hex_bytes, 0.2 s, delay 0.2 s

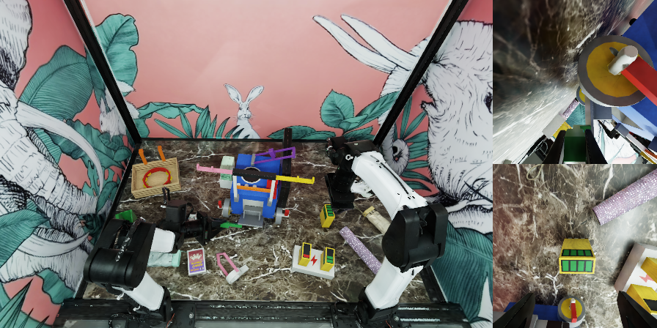R 300 733 441, 5 100 -1, -1 -1 -100, 80. L -81 834 403, 83 43 36, 9 -74 66, 18. Camera 888, 0 77 63, 100 -1 0

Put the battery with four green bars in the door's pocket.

81981D8E87E680380D3AB800800800800800800F30
